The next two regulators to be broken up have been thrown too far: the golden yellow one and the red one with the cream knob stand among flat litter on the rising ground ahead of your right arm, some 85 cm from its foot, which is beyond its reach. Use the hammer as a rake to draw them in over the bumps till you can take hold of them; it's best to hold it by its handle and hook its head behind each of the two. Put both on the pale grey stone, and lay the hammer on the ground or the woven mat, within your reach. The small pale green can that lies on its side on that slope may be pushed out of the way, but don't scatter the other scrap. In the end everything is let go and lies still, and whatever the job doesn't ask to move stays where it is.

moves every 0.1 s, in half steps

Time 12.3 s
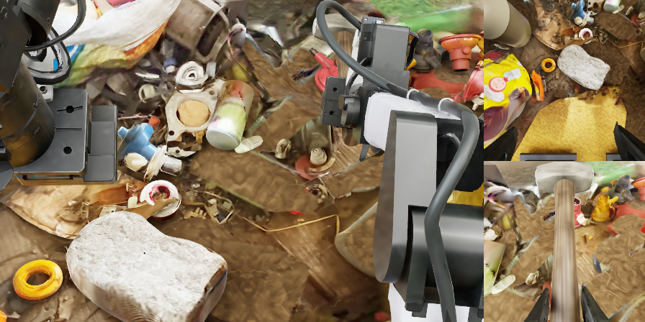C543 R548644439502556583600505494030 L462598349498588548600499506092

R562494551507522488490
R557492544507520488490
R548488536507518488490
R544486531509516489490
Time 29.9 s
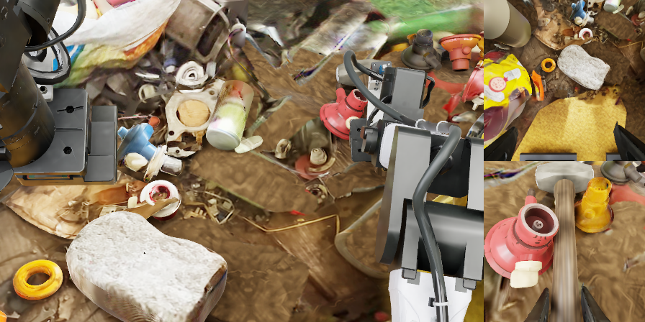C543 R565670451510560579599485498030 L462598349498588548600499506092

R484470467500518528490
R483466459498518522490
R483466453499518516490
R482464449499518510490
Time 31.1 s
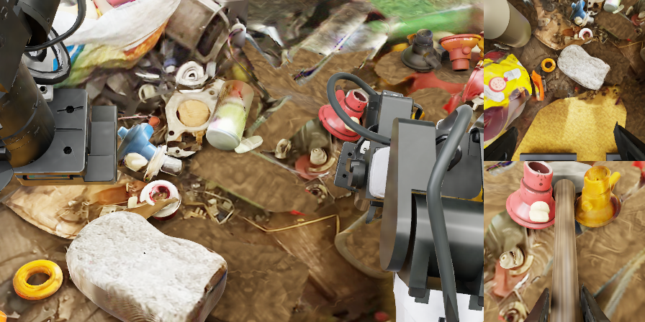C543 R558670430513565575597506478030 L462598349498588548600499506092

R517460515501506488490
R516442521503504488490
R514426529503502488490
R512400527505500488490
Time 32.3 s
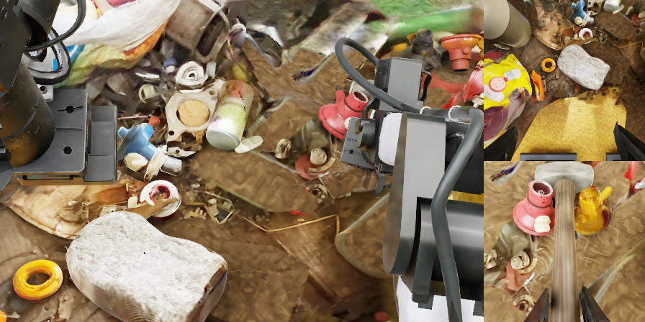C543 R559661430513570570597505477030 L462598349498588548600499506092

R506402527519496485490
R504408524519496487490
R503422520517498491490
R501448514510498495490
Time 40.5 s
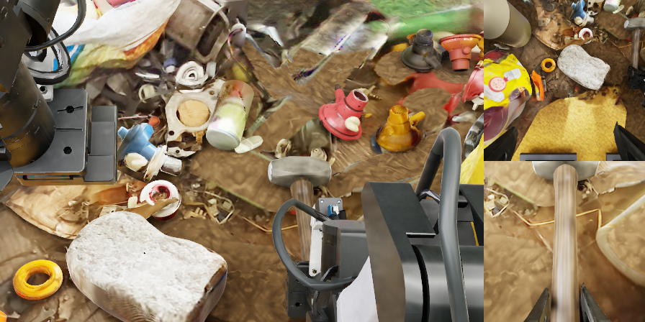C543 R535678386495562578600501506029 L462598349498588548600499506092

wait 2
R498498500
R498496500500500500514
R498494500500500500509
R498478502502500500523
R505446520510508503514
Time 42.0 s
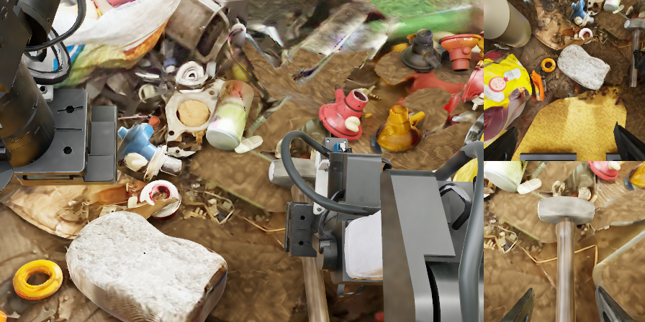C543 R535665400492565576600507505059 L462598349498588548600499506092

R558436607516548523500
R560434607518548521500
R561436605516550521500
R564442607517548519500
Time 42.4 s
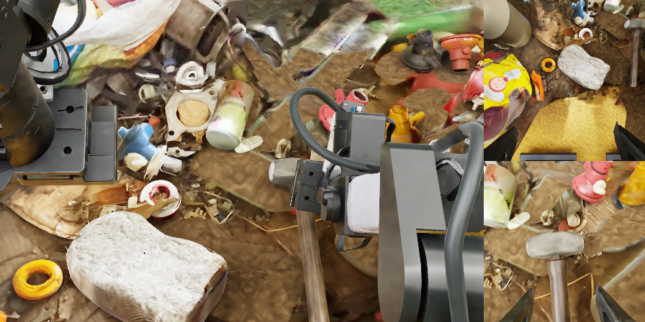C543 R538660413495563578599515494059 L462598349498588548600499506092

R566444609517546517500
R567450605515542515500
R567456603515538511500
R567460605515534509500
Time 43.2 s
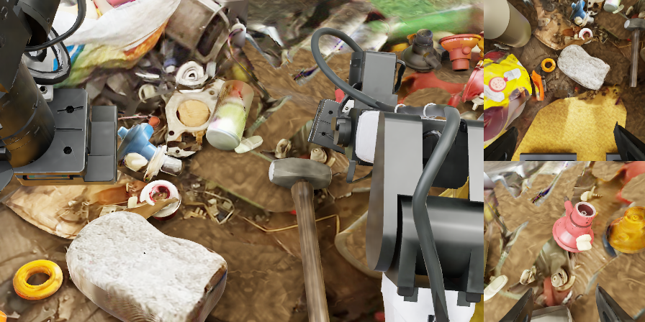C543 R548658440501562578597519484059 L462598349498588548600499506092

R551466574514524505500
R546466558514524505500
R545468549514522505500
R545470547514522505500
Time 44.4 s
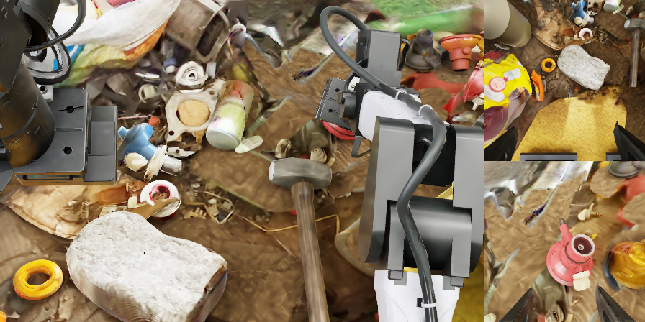C543 R551658452502561579596520482059 L462598349498588548600499506092

R534472523512520505500
R535472521512520505500
R535472521512520505500
R535474521512520505500
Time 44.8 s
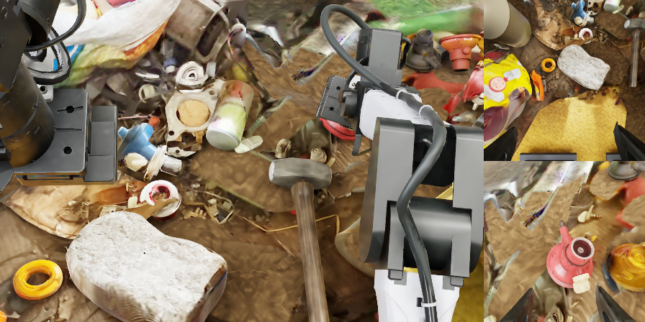C543 R552657453502560580596520482059 L462598349498588548600499506092

R531478516510520505500
R523484510508516505500
R516492505504512502500
R508496503502508502500
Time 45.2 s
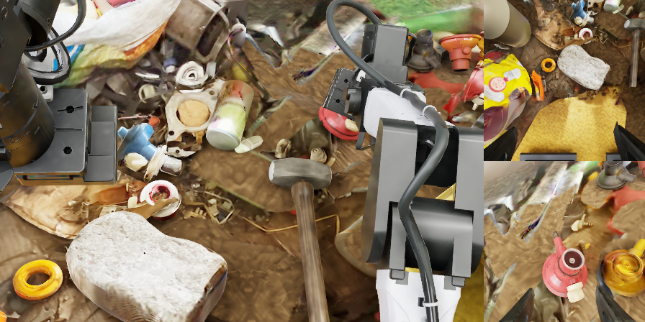C543 R555655455506558581594523476059 L462598349498588548600499506092

R504498502
hold
hold
hold
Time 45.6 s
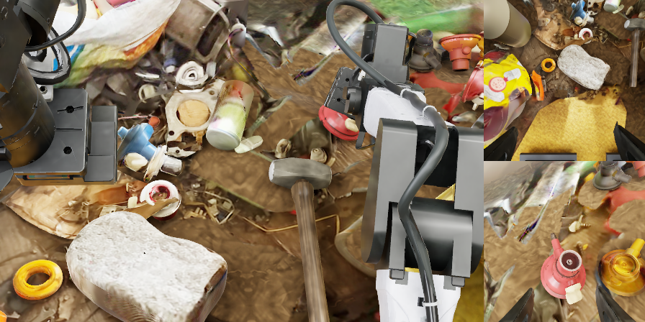C543 R556655455508558581594523475059 L462598349498588548600499506092

hold
R499510508
R503522518
R504534526
R504540526
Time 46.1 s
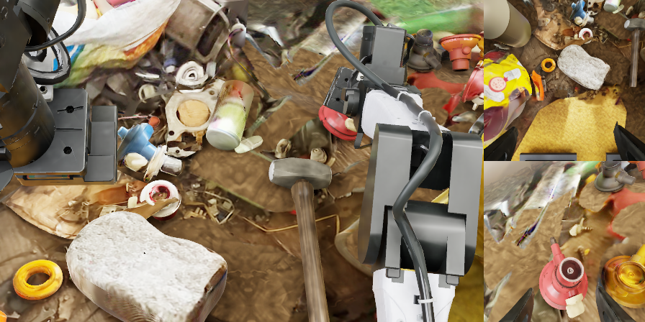C543 R556657458508556582594523475059 L462598349498588548600499506092

R504536522
R505526518
R503518516
R503512514
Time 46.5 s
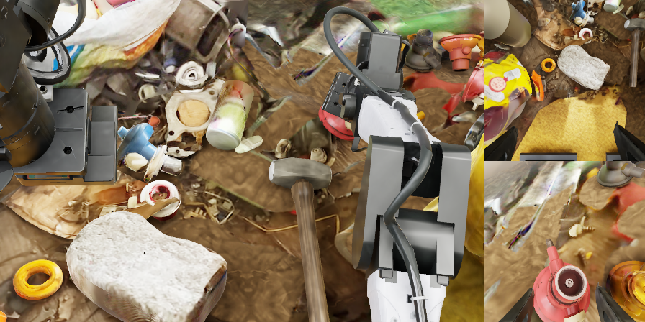C543 R556662462508557582594523475059 L462598349498588548600499506092

R503514512
R503512508
R502514506
R501514508
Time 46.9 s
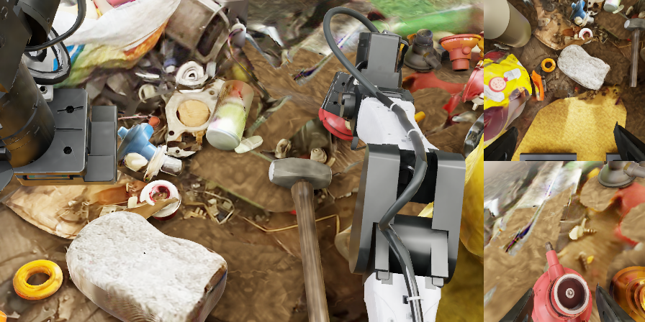C543 R557664464508557582594523475059 L462598349498588548600499506092

R501512508
R502512504
R502508500
R502506498
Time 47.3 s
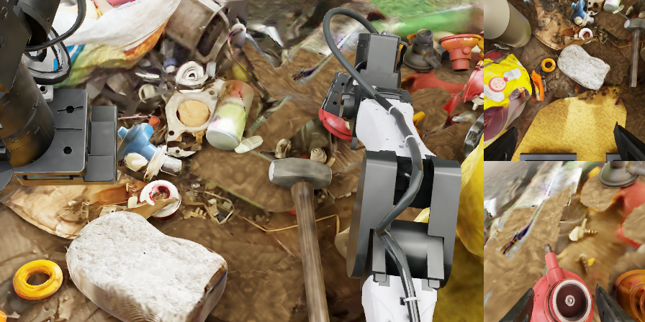C543 R557665466508557582594523475059 L462598349498588548600499506092

R500504498
R500506496
R500506496
R500508496
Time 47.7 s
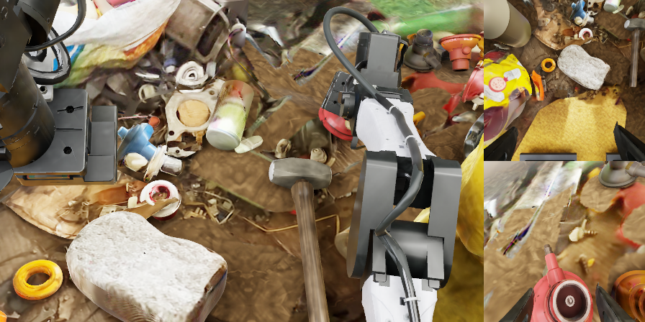C543 R557664466508557582594523475059 L462598349498588548600499506092

R500506498
R498504498
R498504500
hold
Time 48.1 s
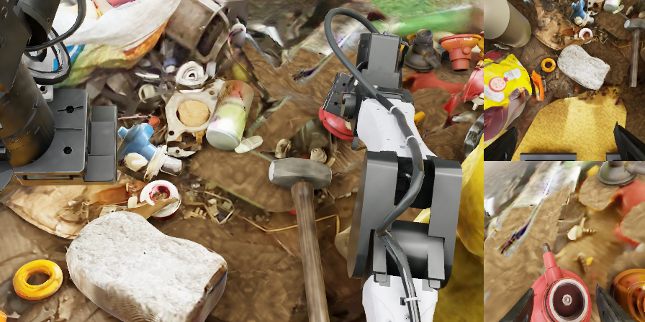C543 R557665465508557581594523474059 L462598349498588548600499506092

hold
R498502500500498498460
R500500500500500498460
R500502500500500500460
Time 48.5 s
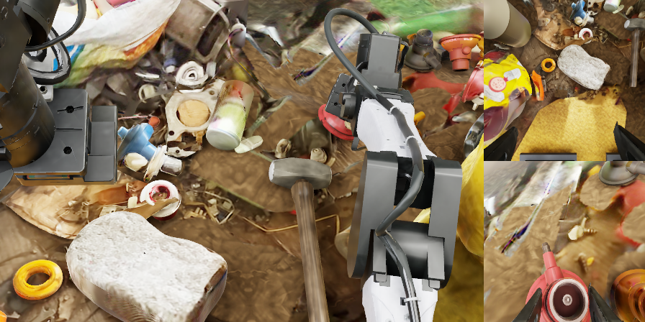C543 R557665465508557582594523475043 L462598349498588548600499506092

R498500500500500500460
R498500500500500500460
R498488496
R498478494
R497456486
R498434478
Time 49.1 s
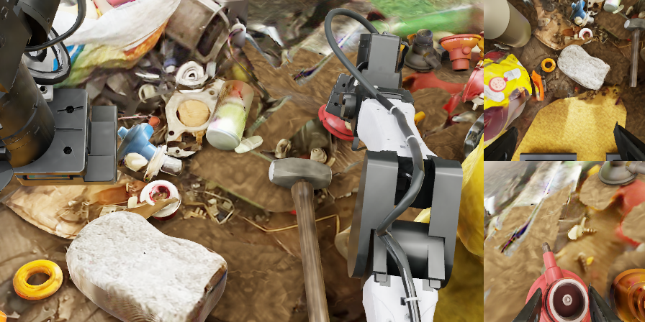C543 R557665465508558581594523475043 L462598349498588548600499506092

R496406468
R495378466
R492364469508500499490
R494352477514500499490
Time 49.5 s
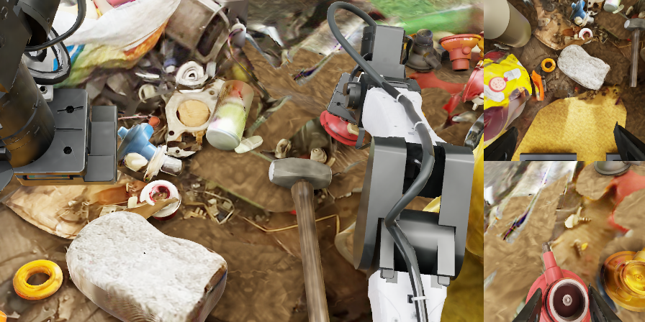C543 R557663459508564577594521473043 L462598349498588548600499506092

R495364488516500499490
R494388494516500499490
R496412496514500499490
R496424496512500499490
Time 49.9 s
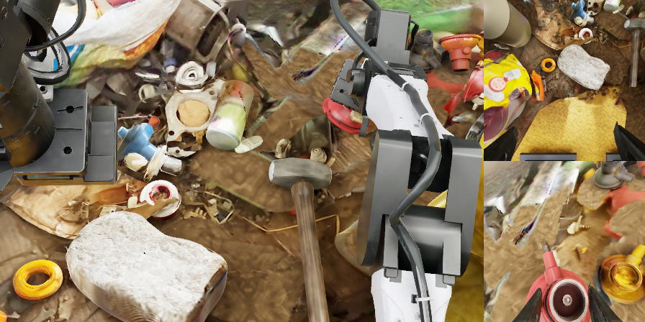C543 R557655458508562578594522473043 L462598349498588548600499506092

R496424498512500499490
R496418500514500499490
R496420500512500499490
R496430500512500499490
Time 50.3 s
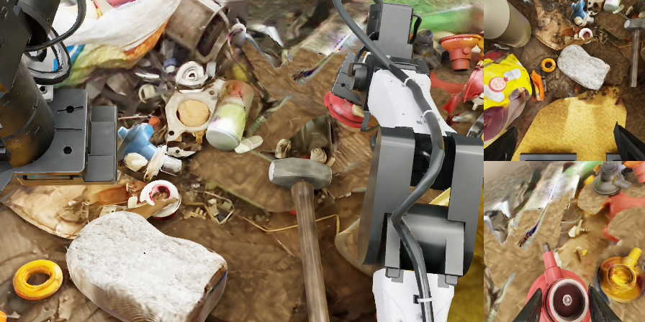C543 R557650458508560580594522474043 L462598349498588548600499506092

R496452502508500499490
R496480500
R498506502
R500514502
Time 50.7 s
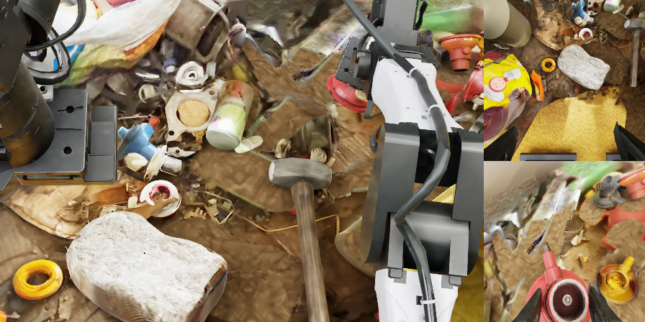C543 R557644458508557582594523475043 L462598349498588548600499506092

R500514502
R500512502
R500512502
R502512502
R502510502
R502510502
R502510502
R500508502
R481506487500494498490
R462504469502488496490
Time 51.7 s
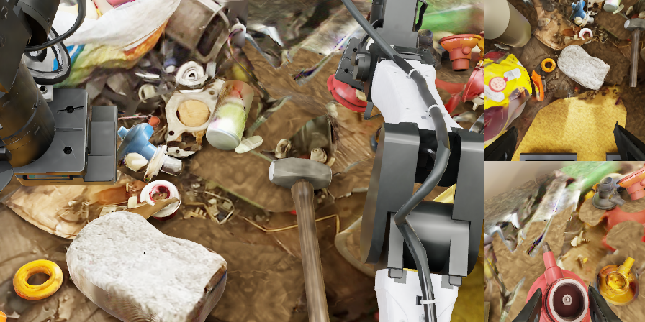C543 R557646458508557582594522475043 L462598349498588548600499506092

R442502446501480492490
R423474434503474490490
R416440440509472491490
R416424442513472491490
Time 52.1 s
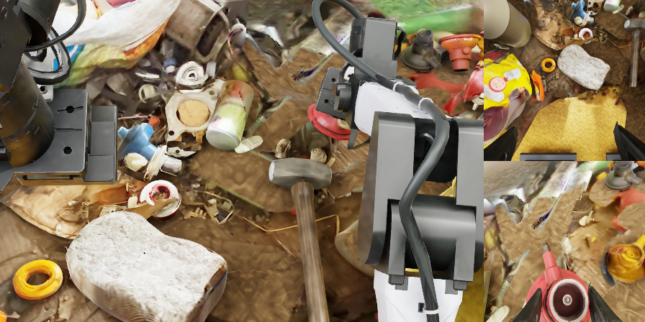C543 R548650449504558581597517483043 L462598349498588548600499506092

R418434438513470491490
R419454434509470491490
R417472430507470490490
R415476430507468490490
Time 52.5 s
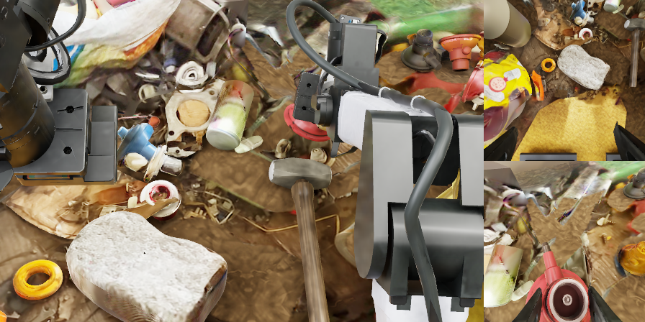C543 R537646440497555583599512496043 L462598349498588548600499506092

R417476430505468490490
R417472430507468490490
R419470430509470491490
R419472428509470493490
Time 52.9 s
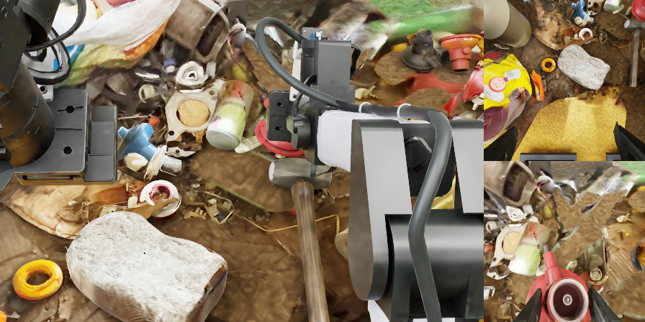C543 R527645432490554583599506508043 L462598349498588548600499506092

R419476426507470492490
R419480426507468490490
R421480428507468490490
R419482426507468490490
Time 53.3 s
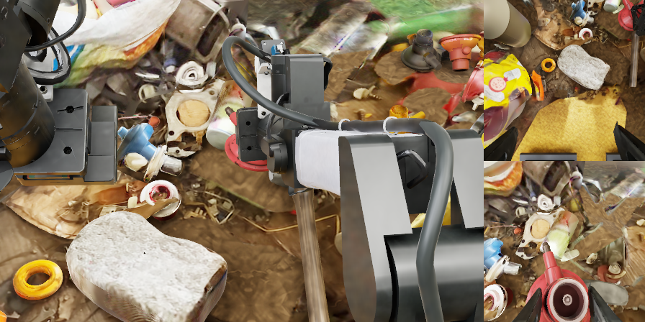C543 R513644422481553582597500523043 L462598349498588548600499506092

R421482424507470492490
R423482424507470492490
R423486426507472492490
R425490426507474492490
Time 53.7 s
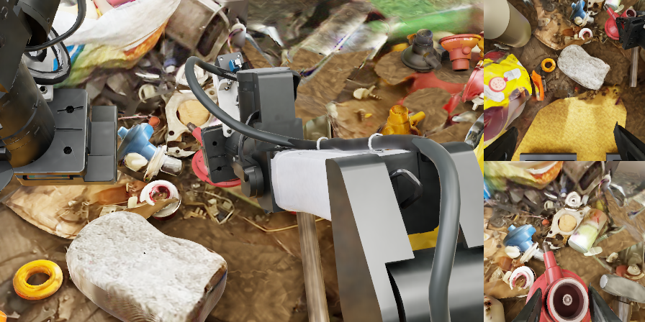C543 R501643413472553580593495536043 L462598349498588548600499506092

R427494424507476492490
R431500425504480494490
R435502425504482494490
R439504429504486494490
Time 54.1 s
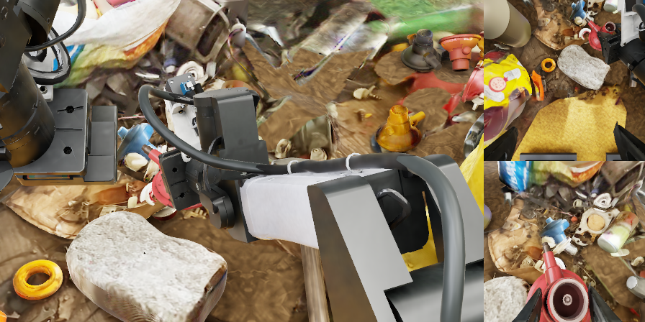C543 R490644404465552577588492546043 L462598349498588548600499506092

R443506430504490494490
R443508430504492496490
R447508430504492496490
R453514434504494496490
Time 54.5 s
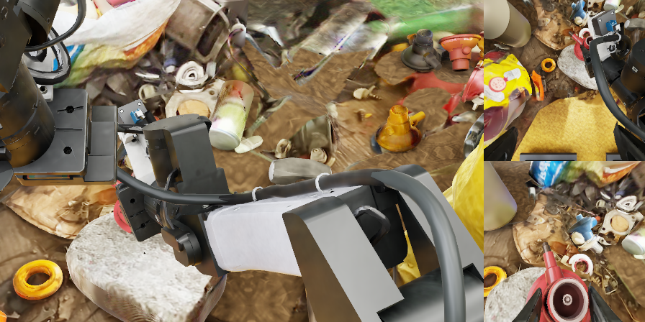C543 R476646393460552575584487553043 L462598349498588548600499506092

R462516443
R472516450502498498490
R489512465
R498520474
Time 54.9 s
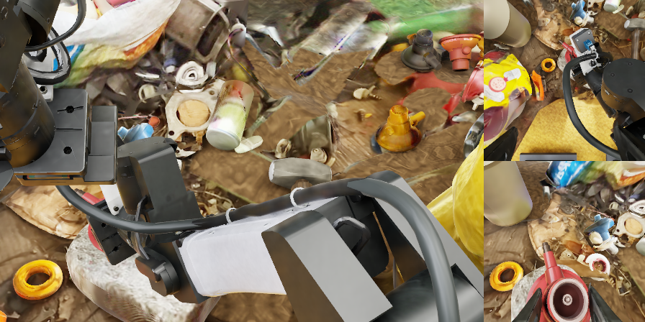C543 R470648388458551575582484556043 L462598349498588548600499506092

R502526476
R500534474
R502538474494502500490
R506544478492502499490
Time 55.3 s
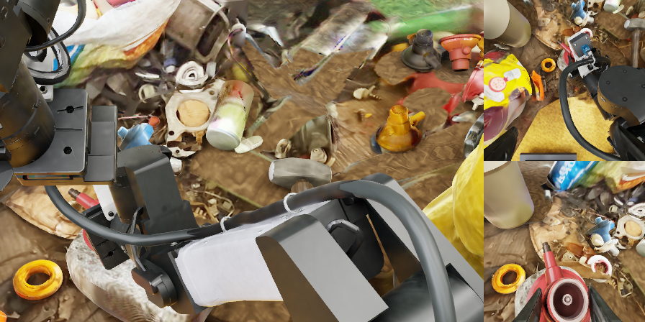C543 R469648387458549577582484555043 L462598349498588548600499506092

R507548480492502499490
R507552480492502499490
R507548480490502497490
R507544480490502497490
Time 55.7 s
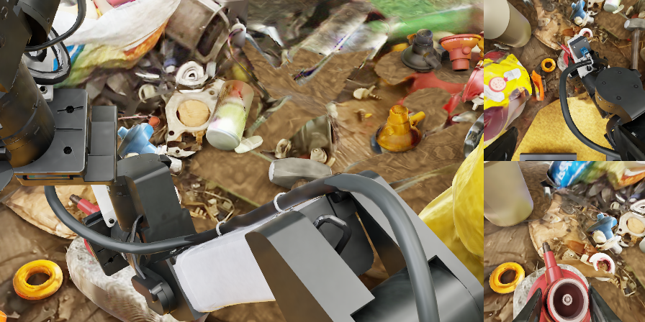C543 R469651387458549577582484555043 L462598349498588548600499506092

R507540480492502497490
R507538480492500499490
R507536480492500499490
R507534480492500499526
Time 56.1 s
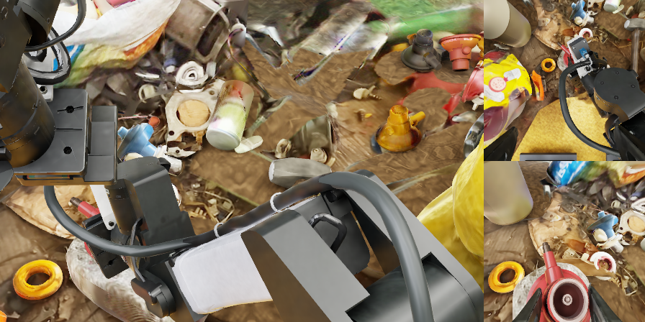C543 R469652387459549577582484555044 L462598349498588548600499506092

R507532480492500499526
R507532480492500499522
R510536479490500497500
R507532480492500497500
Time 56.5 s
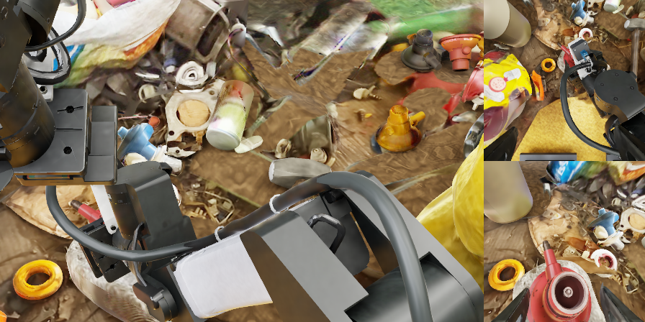C543 R469653386459549577583485554068 L462598349498588548600499506092

R503522486
R501512492
R500506496
R500504498
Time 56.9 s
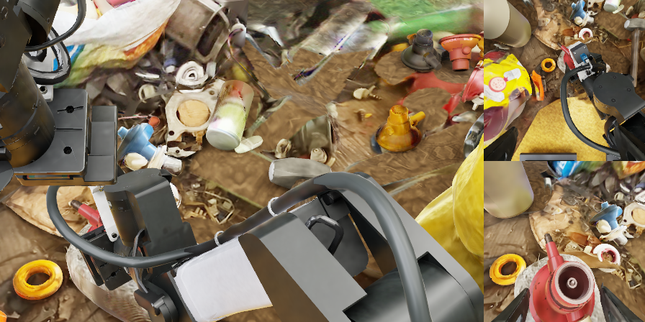C543 R470655384459551576583485555068 L462598349498588548600499506092

R500504498
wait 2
R500486500
R500468498
R502438498
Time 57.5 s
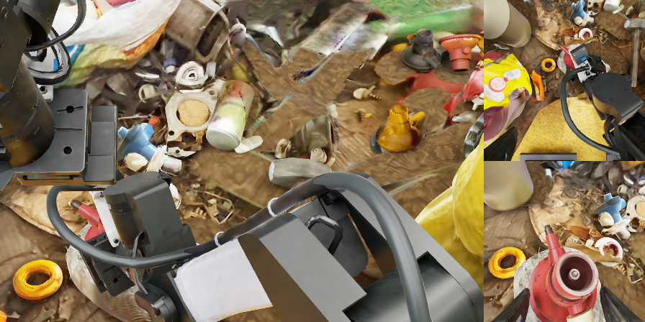C543 R471657383460554574582485555068 L462598349498588548600499506092

R500398504506500504500
R510372527513502511508
R523364546517504513508
R544396555513508511515
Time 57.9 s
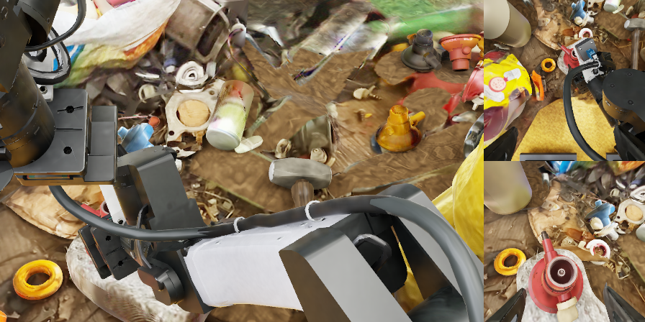C543 R473650382462557573582485555075 L462598349498588548600499506092

R564422563511512509511
R564436561510510507505
R564444561510512505500
R579452568510518503500
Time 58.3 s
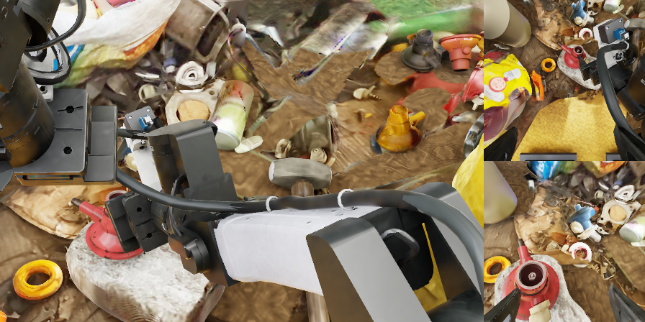C543 R482645390463556575586490550086 L462598349498588548600499506092

R593464571508524499500
R595476569504528496500
R583480568504526498500
R579480570504524498500
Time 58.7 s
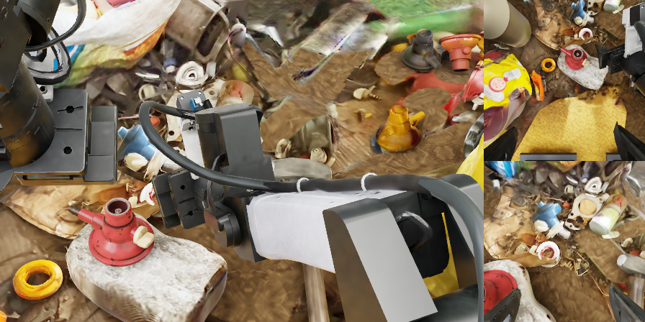C543 R495646397473557578591490539086 L462598349498588548600499506092

R583480568504526498500
R585480568504526500500
R583480568504528500500
R585480568504528500500
